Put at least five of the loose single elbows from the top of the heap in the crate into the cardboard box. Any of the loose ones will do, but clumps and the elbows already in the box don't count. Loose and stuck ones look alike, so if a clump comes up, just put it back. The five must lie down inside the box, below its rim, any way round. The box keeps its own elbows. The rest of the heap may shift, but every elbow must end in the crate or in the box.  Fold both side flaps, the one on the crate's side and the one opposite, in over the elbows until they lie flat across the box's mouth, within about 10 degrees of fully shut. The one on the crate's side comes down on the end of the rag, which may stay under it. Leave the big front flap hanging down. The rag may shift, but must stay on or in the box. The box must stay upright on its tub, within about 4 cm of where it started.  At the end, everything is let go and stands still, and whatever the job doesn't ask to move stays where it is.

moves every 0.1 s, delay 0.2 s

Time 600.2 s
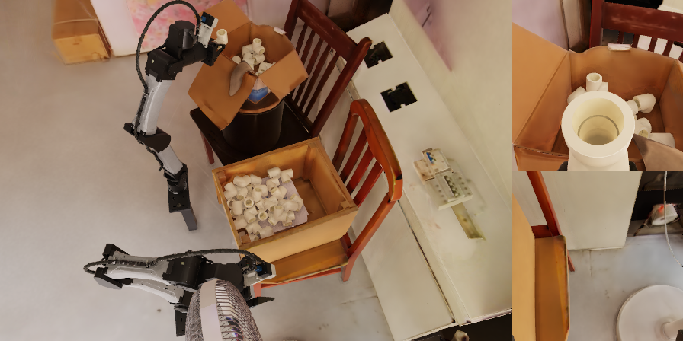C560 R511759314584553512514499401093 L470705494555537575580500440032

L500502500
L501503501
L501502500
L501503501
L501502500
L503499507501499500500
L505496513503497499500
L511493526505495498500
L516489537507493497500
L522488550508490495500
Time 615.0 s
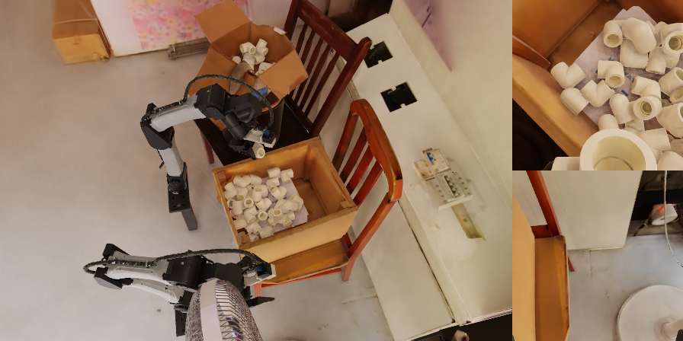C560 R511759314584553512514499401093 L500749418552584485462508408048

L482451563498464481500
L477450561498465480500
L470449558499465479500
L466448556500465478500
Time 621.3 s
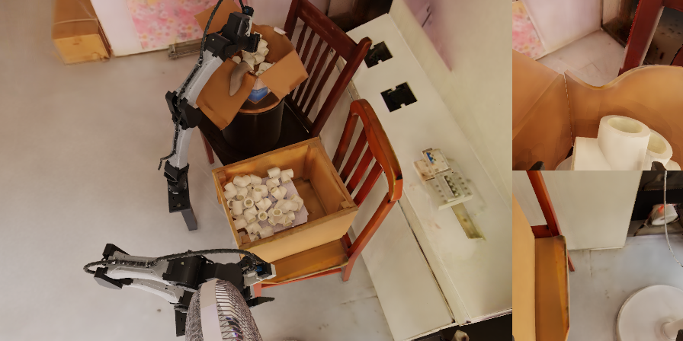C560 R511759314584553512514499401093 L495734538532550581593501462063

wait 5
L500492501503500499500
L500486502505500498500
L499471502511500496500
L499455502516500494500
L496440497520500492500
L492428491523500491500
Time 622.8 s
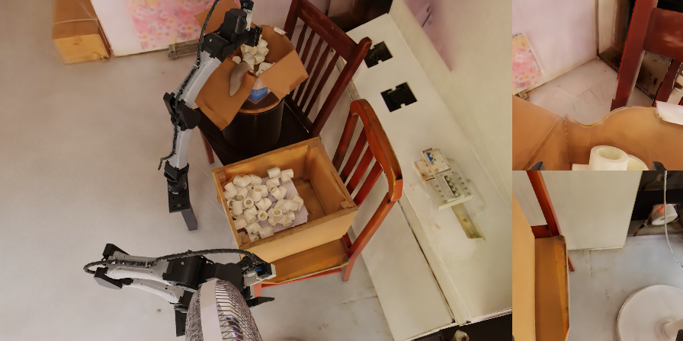C560 R511759314584553512514499401093 L496720536538534586591502460063

L480475414498518504500
L479492412494519507500
L476509414490519510500
L474518416489520511500
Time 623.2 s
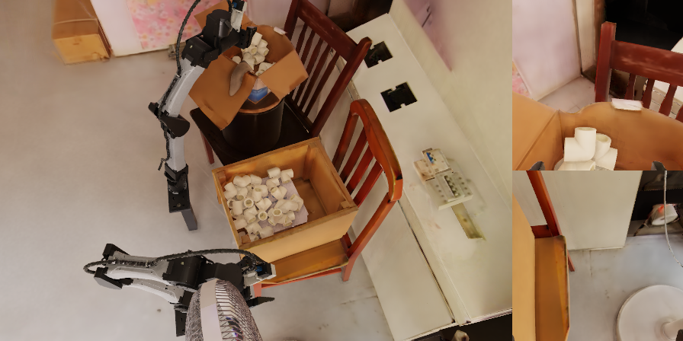C560 R511759314584553512514499401093 L491704513550526582585502448063

L470524419488519510500
L467527419487518509500
L475534422482516507500
L484540426477513506500
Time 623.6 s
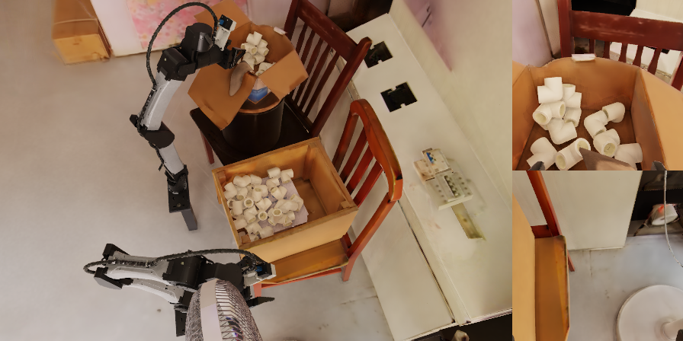C560 R511759314584553512514499401093 L483705486563537568573501432063

L507552438470507507500
L524559449467502509500
L538561458469495510500
L543559464472489511500
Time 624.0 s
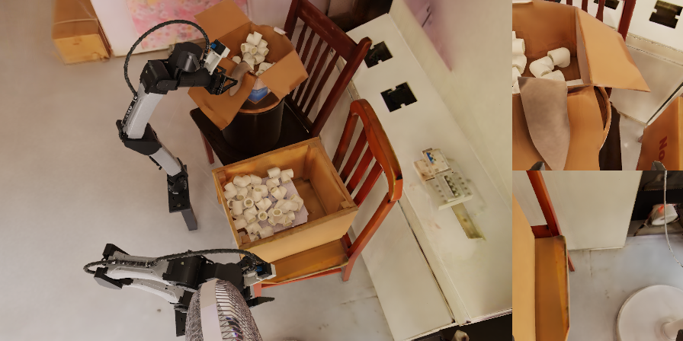C560 R511759314584553512514499401093 L480712463573548549560491420063

L543556462478486511500
L537551460482484510500
L528548455487484509500
L523547453490483509500
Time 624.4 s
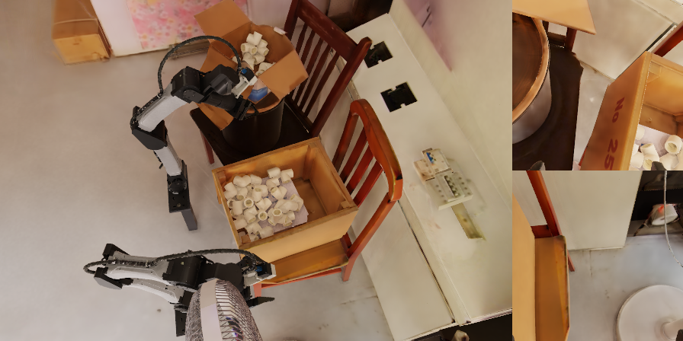C560 R511759314584553512514499401093 L498733444564571528561475424063

L516548448493484508500
L512548445495484508500
L507549441493485509500
L506548440490485510500
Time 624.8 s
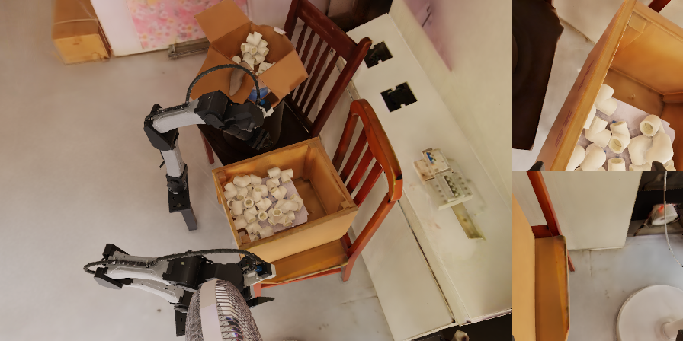C560 R511759314584553512514499401093 L507748423554581523568474431063

L504551440483483515500
L504551439477482518500
L506544444471481521500
L506539449468482523500
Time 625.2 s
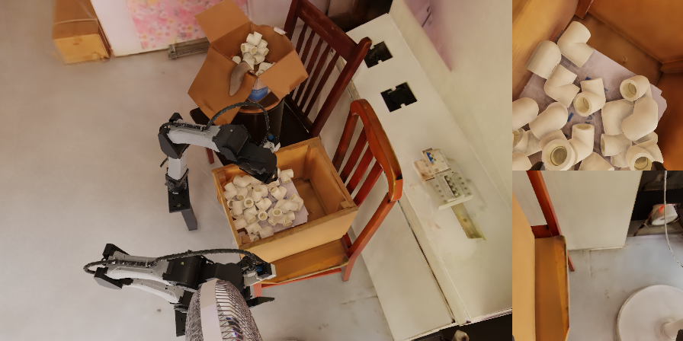C560 R511759314584553512514499401093 L512764399543589517576475441063

L506530462470483522500
L505525474473484521500
L503517490481488516500
L501511498489491512500
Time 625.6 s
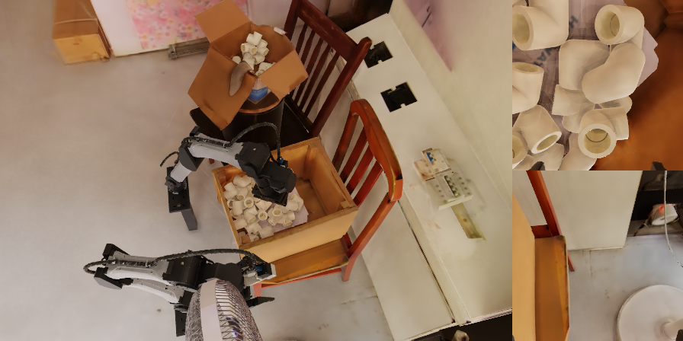C560 R511759314584553512514499401093 L518775382526596493588474461063

L496506502495495508500
L494504504498497506500
L492506507500497506500
L493506508501497506500
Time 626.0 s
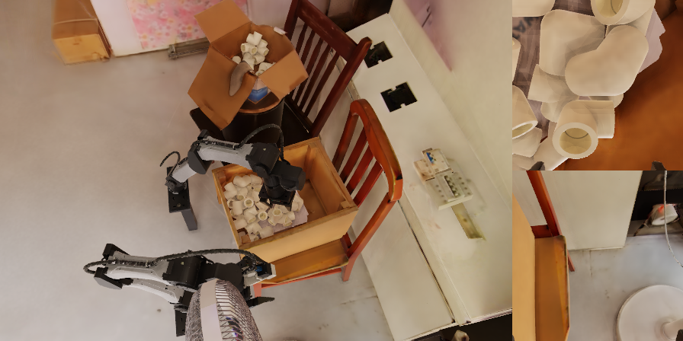C560 R511759314584553512514499401093 L521778379520596481592475471063

L493506508502497505500
L493505509502498505500
L494505508502498505500
L496504507501499504500
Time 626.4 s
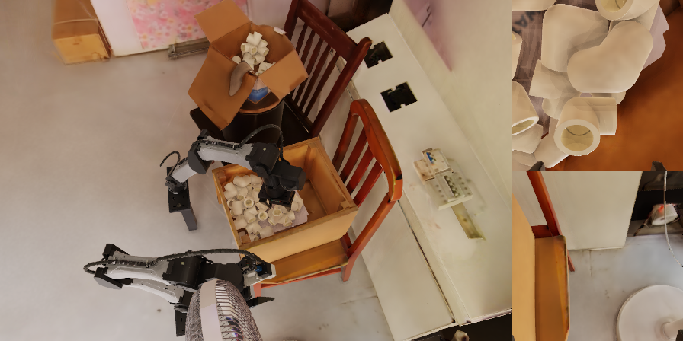C560 R511759314584553512514499401093 L521778379518596481593477472063

L496503504501499503500
L496503502
L495503501
L495503501
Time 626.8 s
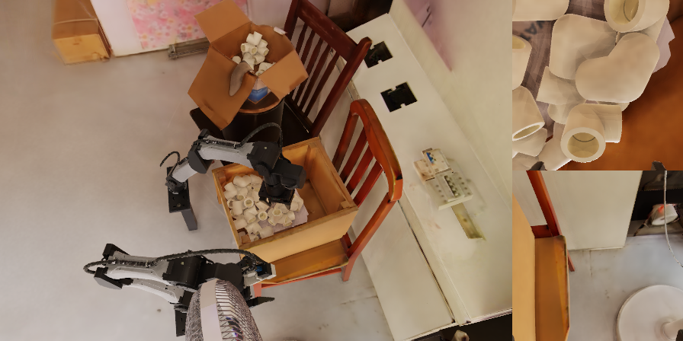C560 R511759314584553512514499401093 L521778380517597481594478473063

L496503501
L496502501
L496501501
L496501501
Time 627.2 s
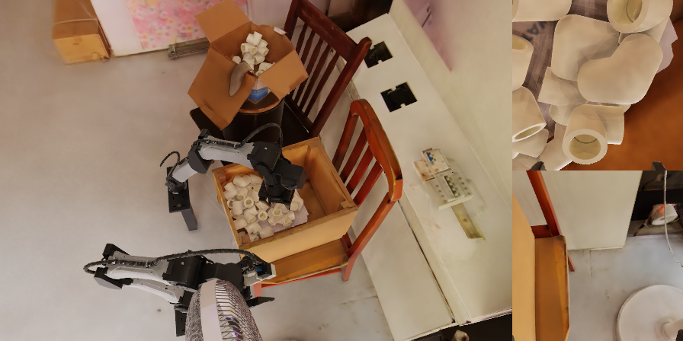C560 R511759314584553512514499401093 L520779380517597482594479473063

L496501501
L496501501
L496501501
L496501501
L496501501
L497501501
L497500501
L497500501
L497500501
L500504497501502500500
L503507494501504498500
L505513492501506497500
L507516489501507495500
L513511487499507491500
L522503484496505486500
L529496484494504482500
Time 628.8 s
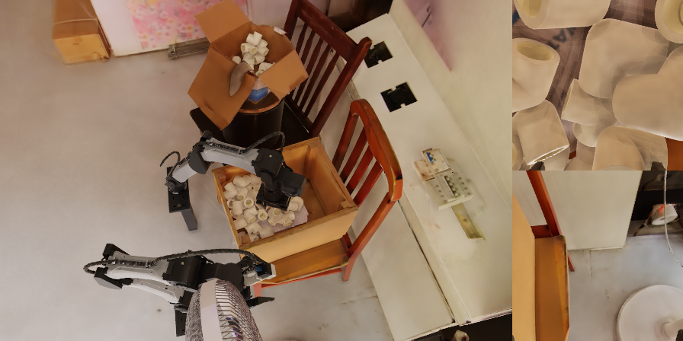C560 R511759314584553512514499401093 L516788381504599487595492470063

L530500484494503483500
L529503484495503485500
L529506484495503486500
L528506484496503487500
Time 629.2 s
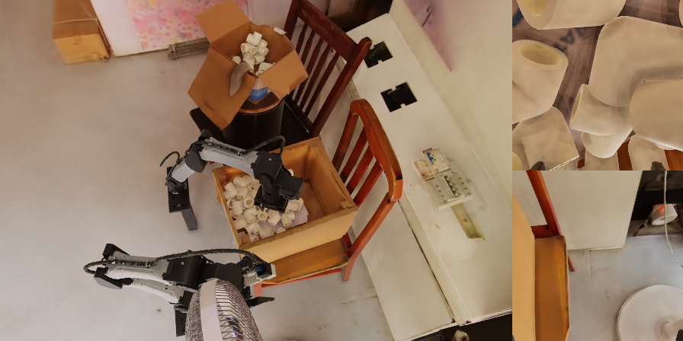C560 R511759314584553512514499401093 L514790381505599486594491468063

L528506485496503488500
L527506485496503488495
L527505485496503488495
L528505485496503488490
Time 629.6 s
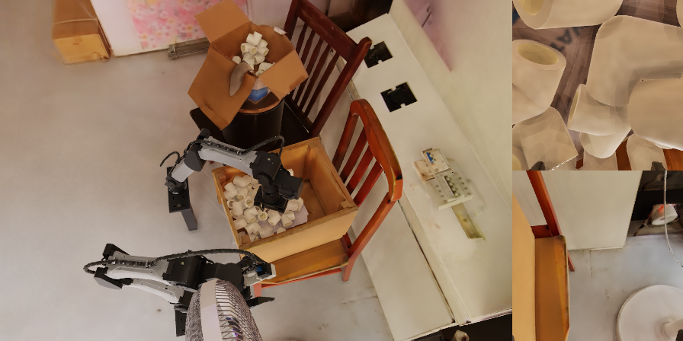C560 R511759314584553512514499401093 L515790380506599486594489468062

L527504486496502488490
L528503486496502488490
L528501486496502488490
L526497484494502488490
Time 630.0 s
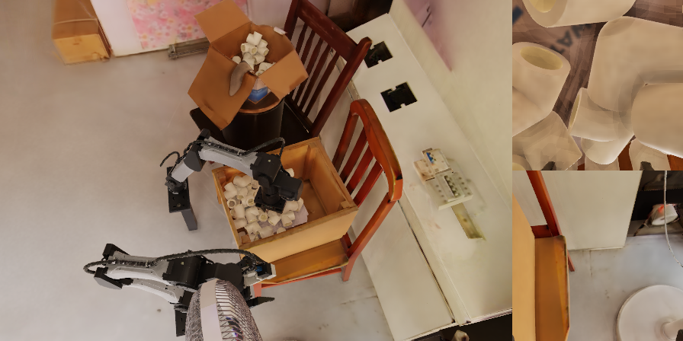C560 R511759314584553512514499401093 L515792381506599487594490468048

L523495485494501489490
L519493487494501491490
L516492493496500492490
L513493498497499494490
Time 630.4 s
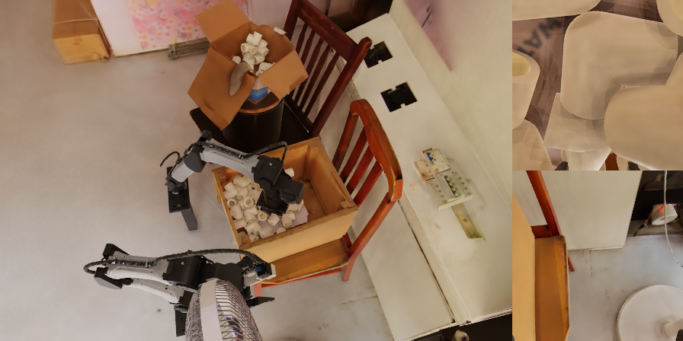C560 R511759314584553512514499401093 L517793378509599486593486466035

L509494500499499496490
L505495501499499497490
L502496501500499498490
L501497502500500499492
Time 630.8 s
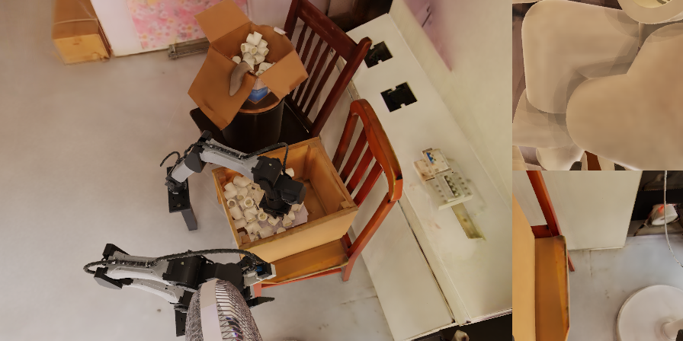C560 R511759314584553512514499401093 L521792376515597483592480466018

L499498503501500500494
L499498503501500500495
L499498502501499500495
L499498502
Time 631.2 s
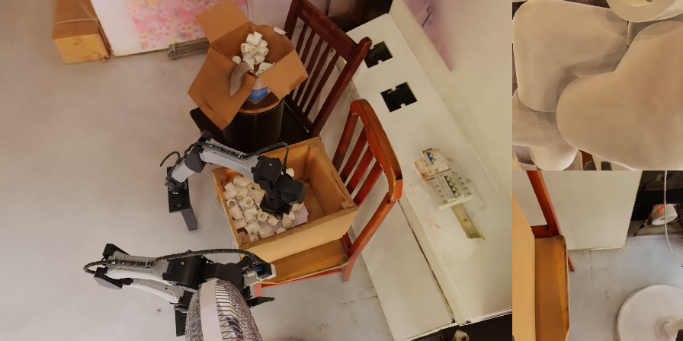C560 R511759314584553512514499401093 L521792376516597482592479466003

L499498502
L498499502
L498500502
L498500501500500501505
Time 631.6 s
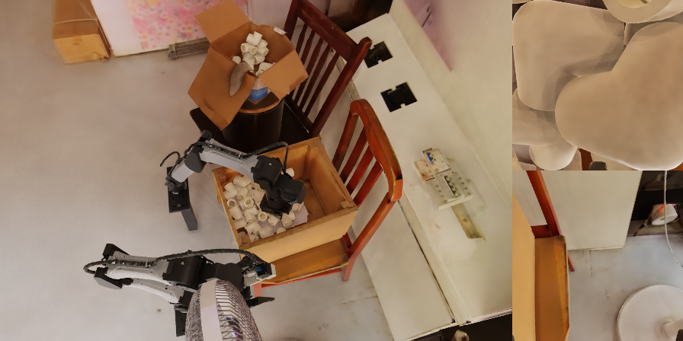C560 R511759314584553512514499401093 L522792376516597482591478466000

hold
hold
hold
hold
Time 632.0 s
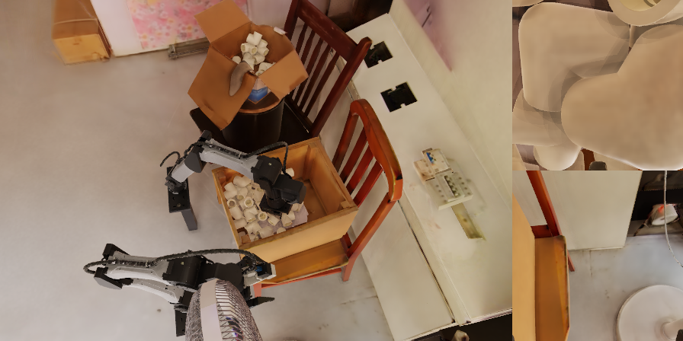C560 R511759314584553512514499401093 L521792376516597483592479466000

hold
L495496501501515498514
L489493503502531497507
L484490504503541496500
L480487506503545495500
L478486507502545494505
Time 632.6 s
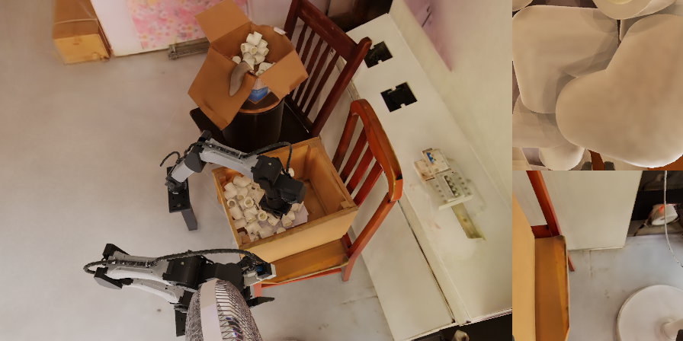C560 R511759314584553512514499401093 L521792376515597483588479457009

L478487507502546494505
L479488507501546494507
L479489506501546493505
L478489505500546493506
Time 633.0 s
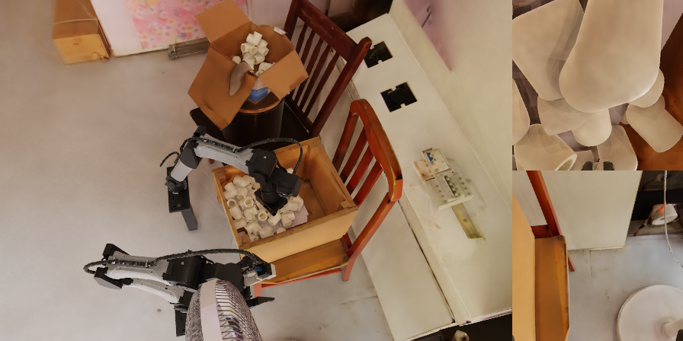C560 R511759314584553512514499401093 L514787378511597479557477421009

L478488505500546492500
L479488504499546491506
L479489504499546491500
L478489504498546491506
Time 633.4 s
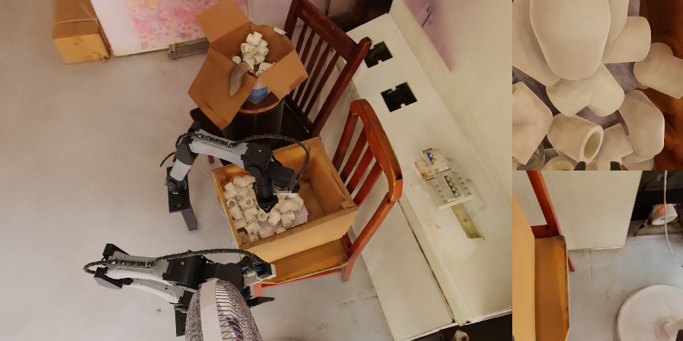C560 R511759314584553512514499401093 L509784380508597477518475405016

L479489504498546490500
L478489504497546490505
L478489503497546489500
L478490502496546489506
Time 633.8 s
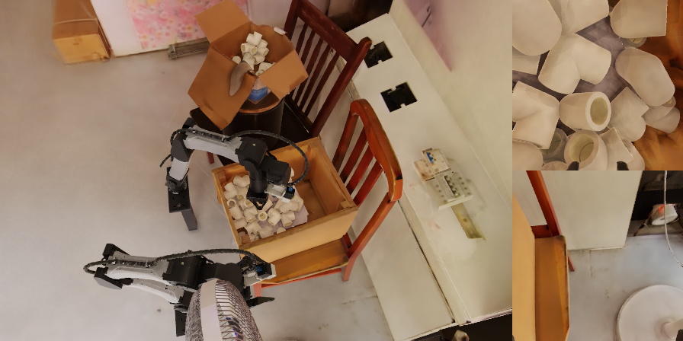C560 R511759314584553512514499401093 L503781382505596474475476406024

L478490502496545489500
L478490502495545488506
L478490502494545488500
L477490501494545488505
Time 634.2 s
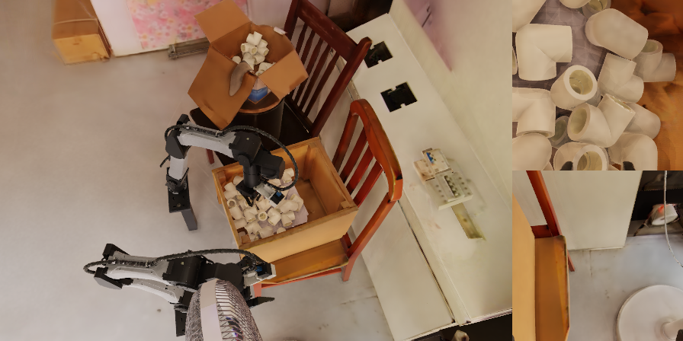C560 R511759314584553512514499401093 L497778384503595470436479426031

L478490500494544487500
L479492500494538489505
L481493500494532491500
L487495499494521494500
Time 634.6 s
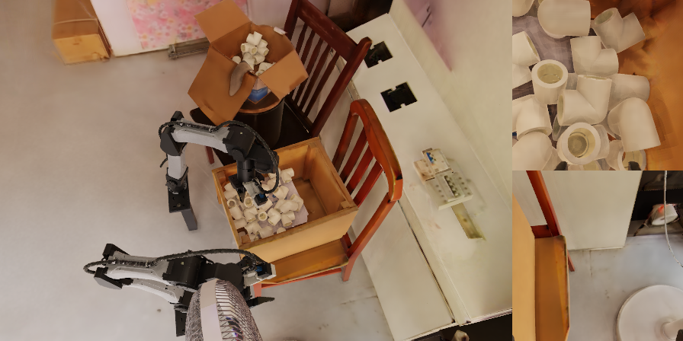C560 R511759314584553512514499401093 L491776386501594467410487458037

L491497497495513497500
L494498496496507499500
L496499496496504500500
L496499496496503501500
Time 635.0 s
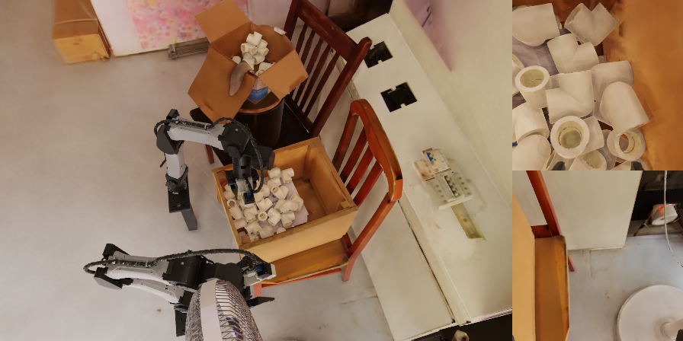C560 R511759314584553512514499401093 L488774387501594465403492477039

L496499496496502501500
L497499497497502501500
L498499498
L499498499
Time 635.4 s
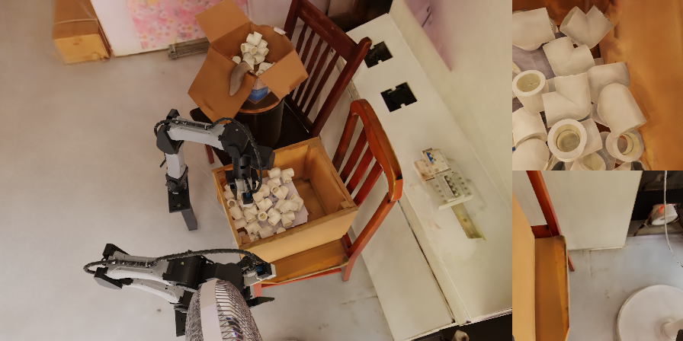C560 R511759314584553512514499401093 L487774387499593463402491480039

hold
hold
hold
hold
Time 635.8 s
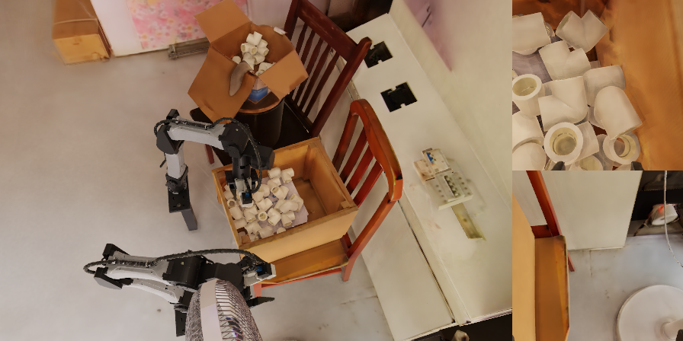C560 R511759314584553512514499401093 L487774386498592462402491481039

L507502504503500496500
L513505508507500492500
L518509511509500489508
L522513512511500487508
L521516508510500489505
L519517503508501491500
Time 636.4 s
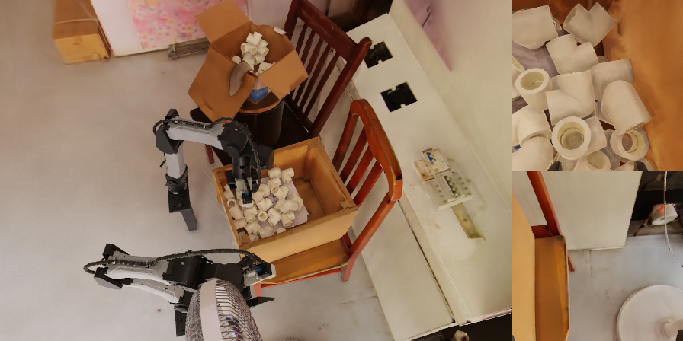C560 R511759314584553512514499401093 L488775388502594466402496481045

L515518498505501493500
L512519496503501495500
L509519493502501495500
L509518493502500495500
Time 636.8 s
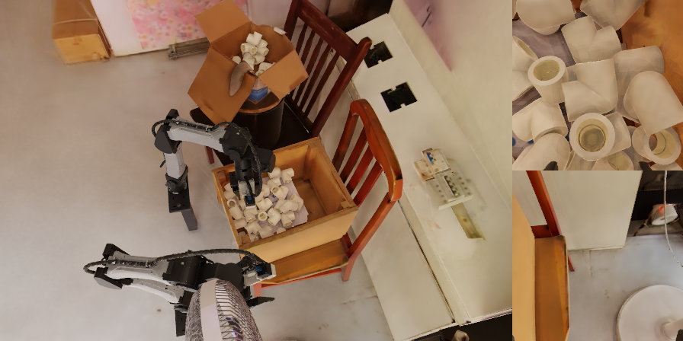C560 R511759314584553512514499401093 L491781390507596471402501481047

L508514493502500496500
L507511494502500496500
L506507496502500497500
L504506497
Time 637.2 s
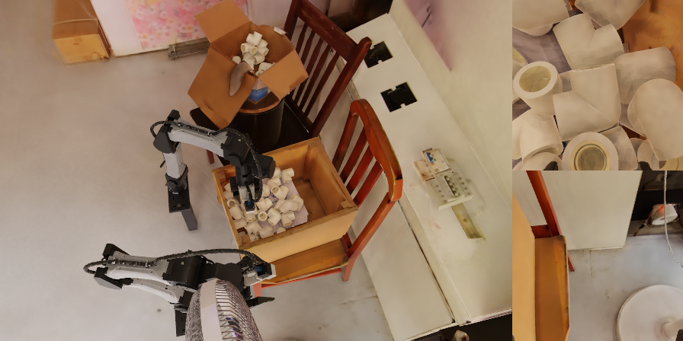C560 R511759314584553512514499401093 L492786389507596472402502482047

L505503498502499498495
L505503498502499498495
L504503498502499498490
L504503498502499498490
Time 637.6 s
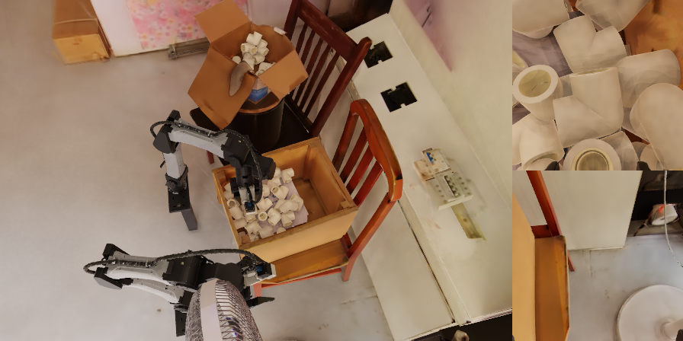C560 R511759314584553512514499401093 L492787388507596472402502483044

L504503498501499498490
L503503499501499499490
L502502500501499500490
L500502501501500500495
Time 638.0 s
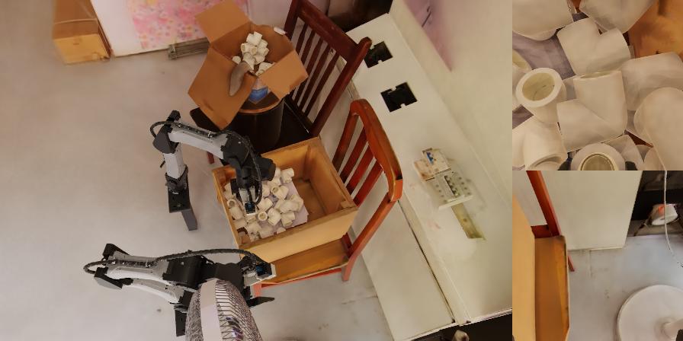C560 R511759314584553512514499401093 L493787388509596473402504483032

L500502501500500500495
L500502501500500500495
L500501501500500501505
hold
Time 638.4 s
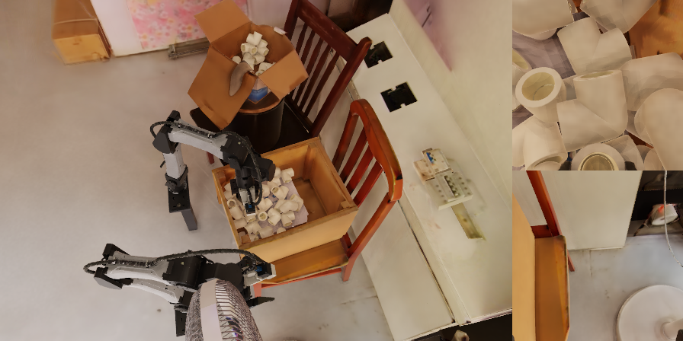C560 R511759314584553512514499401093 L493787388509596473402504482032

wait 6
L500496500501500501500
L499492500501500503500
L502481500
L505470500500499501500
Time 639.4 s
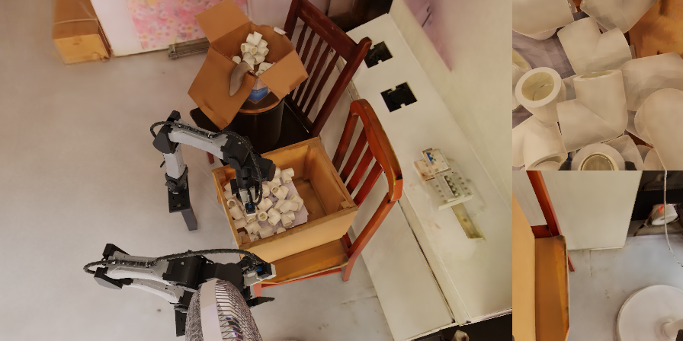C560 R511759314584553512514499401093 L493787388508596474402503482032

L506462504500493498500
L504460509499487496500
L498456521497475492500
L495452531495466488500
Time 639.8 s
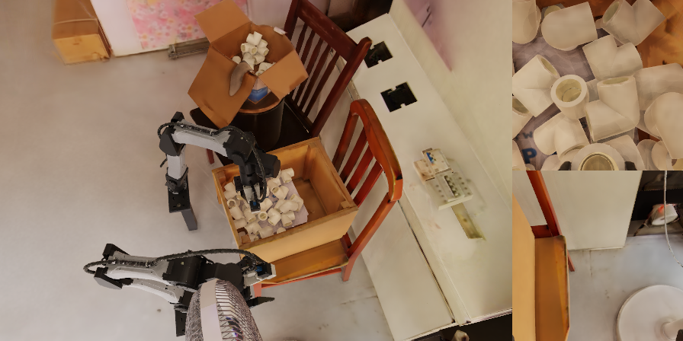C560 R511759314584553512514499401093 L497778387512596473402506480032

L491446541492460484500
L490441546490458482500
L495445553489458483500
L503451558489457484500
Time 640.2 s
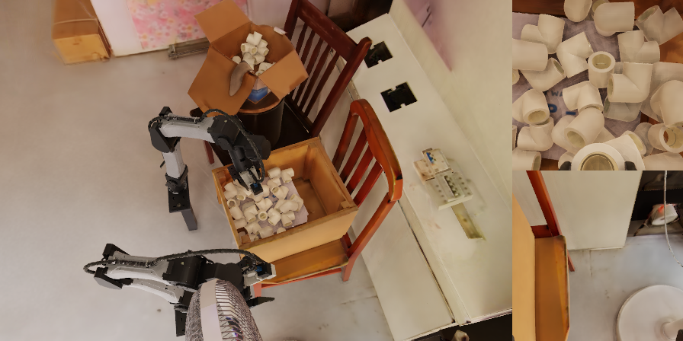C560 R511759314584553512514499401093 L496767393526593475411513457032

L506453564489457484500
L504449567489457482500
L496444568490458480500
L490441567490458478500
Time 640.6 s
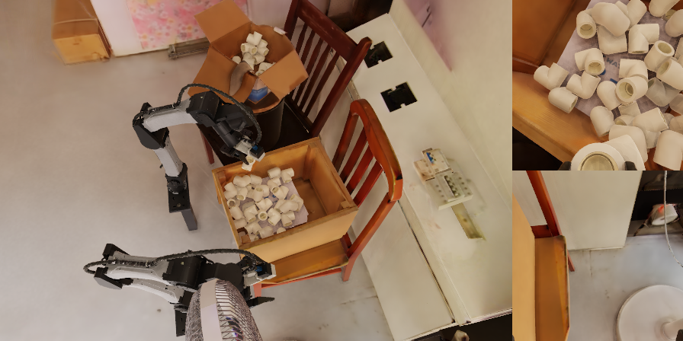C560 R511759314584553512514499401093 L495752413550585485444519419032

L481442564491459478500
L475444562491459478500
L468445559493460477500
L462447556493460476500
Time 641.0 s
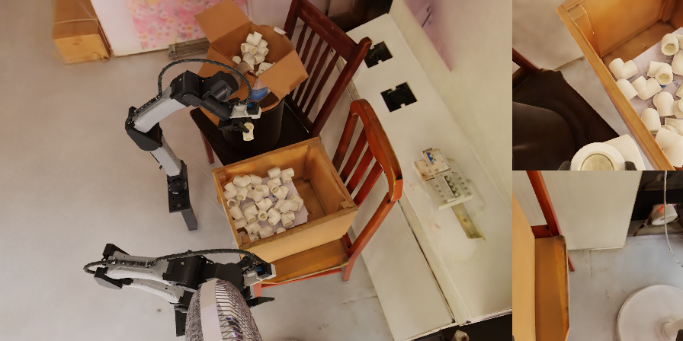C560 R511759314584553512514499401093 L493736435567574505488517402032

L460447556496461475500
L461445557498461474500
L467445563502462474500
L472447569505463474500
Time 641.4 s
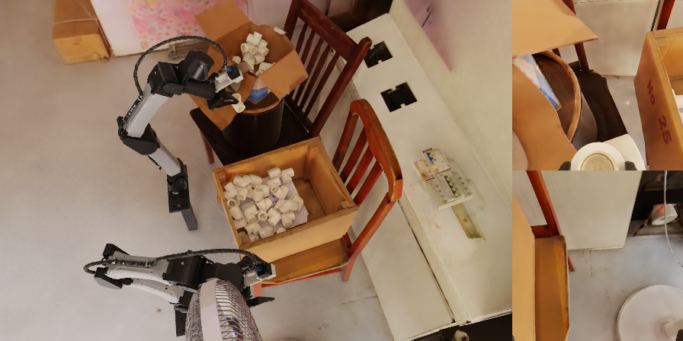C560 R511759314584553512514499401093 L482723454573561531532510406032

L480456573507467479500
L486462574509471483500
L491469562509479487500
L491474551509484490500
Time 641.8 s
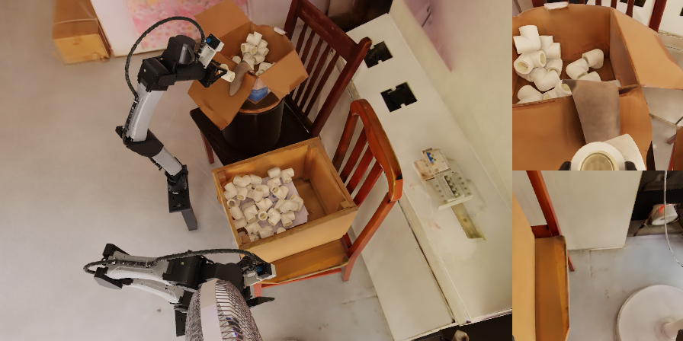C560 R511759314584553512514499401093 L473712476565547560567502426032

L491476531508489492500
L492476519508493492500
L494477509508495493500
L495479505507497494500
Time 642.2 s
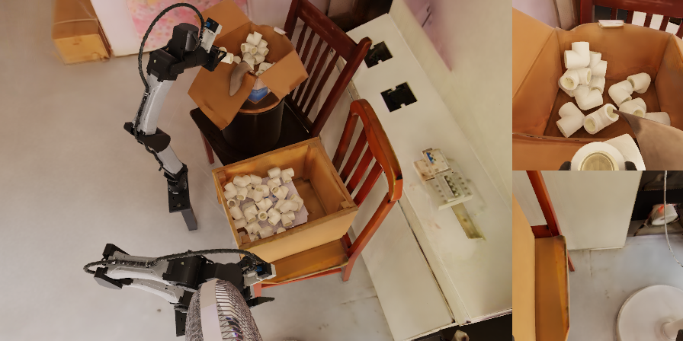C560 R511759314584553512514499401093 L471711492556545570578501437032

L496481502506498494500
L496482502506498494500
L496482502506498495500
L496482502506498495500
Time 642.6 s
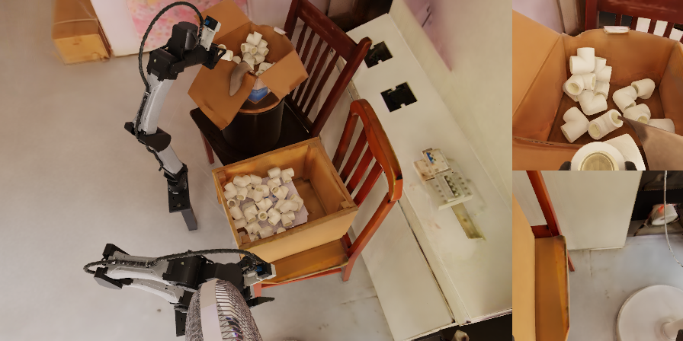C560 R511759314584553512514499401093 L471710493555543572579501439032

L497484501505498495500
L497487499504498496500
L497491498503499497500
L497494498
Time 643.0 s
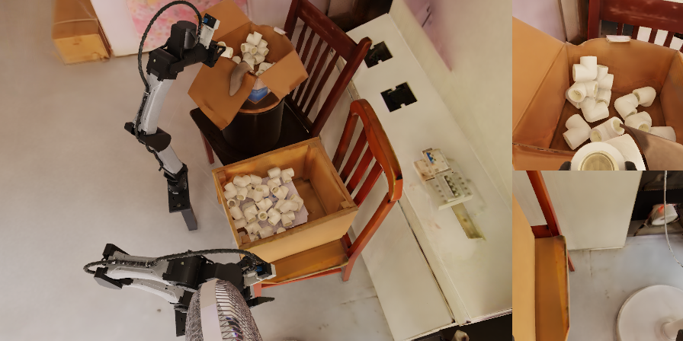C560 R511759314584553512514499401093 L471708494555539573580501440032

L498498498
L500502500
L501504502
L501505502
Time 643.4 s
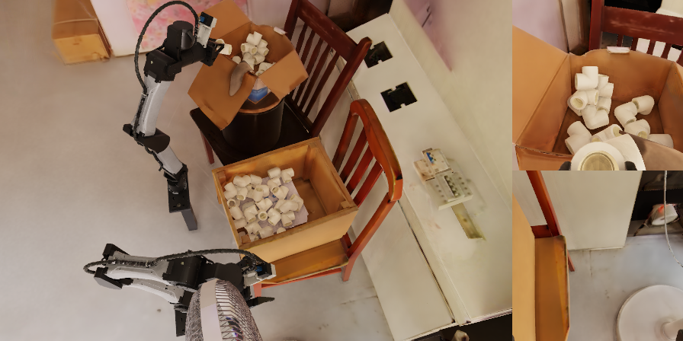C560 R511759314584553512514499401093 L470704493556535575580500440032

L501505502
L501505502
L501504502
L501503501
L501503501
L501503501
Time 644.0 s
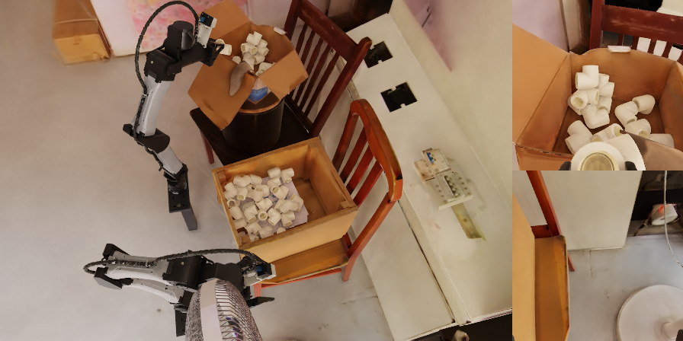C560 R511759314584553512514499401093 L470705494556536575580500440032

L501502501
hold
hold
hold
L499499498
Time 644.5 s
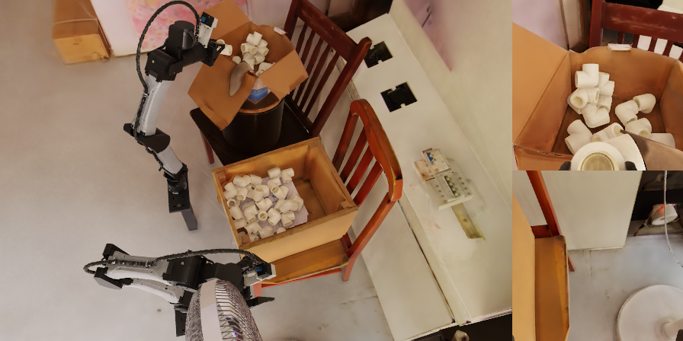C560 R511759314584553512514499401093 L470706494555537575580500440032

L499499498
L503496503502500499500
L507493508503500498500
L516489518505501497500
L524486527506501496500
L533485537508501494500
L539484541510502493500
L544485545511502492500
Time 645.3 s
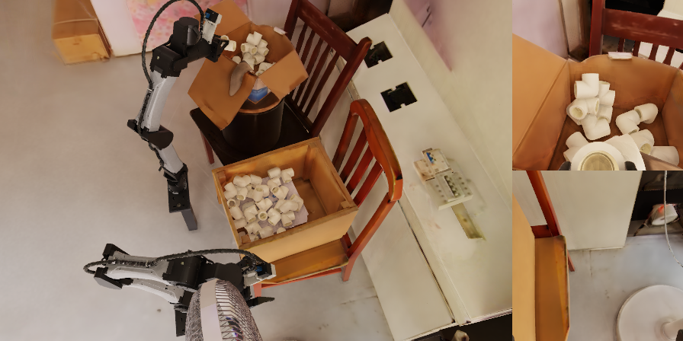C560 R511759314584553512514499401093 L474705500556535575580500440032

L548484547512502491500
L549490546510503492500
L549496544509503494500
L542507535504503497500
